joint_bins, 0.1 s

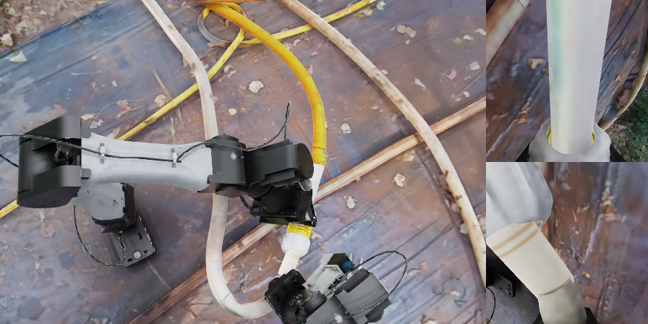R joints 10 83 65 -74 -26 -3, 217 -83 145, -11 43 -90, 19 -88 -44, 25. L joints -21 83 53 -26 21 -77, 313 7 131, 36 -53 -77, 63 -47 62, 46. Camera 150 -75 1003, 13 25 -96, 89 -45 0

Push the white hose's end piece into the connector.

130 132 134 123 130 129 0 128 128 128 128 128 128 1
